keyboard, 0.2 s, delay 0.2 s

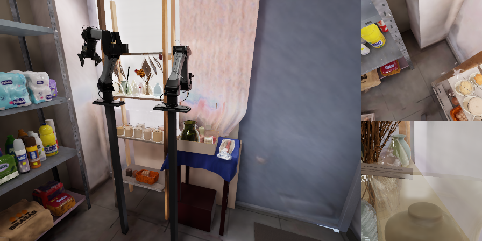R -88 171 1454, -82 3 57, 57 -1 82, 51. L -658 11 1340, -44 80 42, 69 0 72, 92. Camera 260, 0 31 95, 100 0 0

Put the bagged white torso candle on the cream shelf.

R> a7 f7 w3 x7
